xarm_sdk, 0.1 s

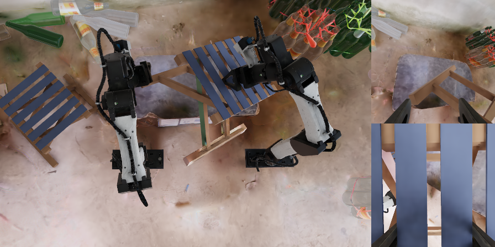R 233 -46 359, 17 56 -81, 45 -78 -45, 83. L 269 259 340, 68 -27 -69, 5 -91 41, 60. Camera -112 204 1290, 20 -9 -98, -2 -100 9
right.set_servo_cartesian([233.3, -45.8, 359.4, -151.1, -22.7, 17.8])
right.set_gripper_position(750)
left.set_servo_cartesian([269.4, 258.7, 339.7, 149.3, -37.2, 22.6])
left.set_gripper_position(546)

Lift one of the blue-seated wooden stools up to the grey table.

right.set_servo_cartesian([239.5, -56.7, 360.2, -147.4, -19.4, 10.3])
right.set_gripper_position(378)
left.set_servo_cartesian([271.1, 234.3, 363.0, 129.9, -36.2, 35.4])
left.set_gripper_position(545)
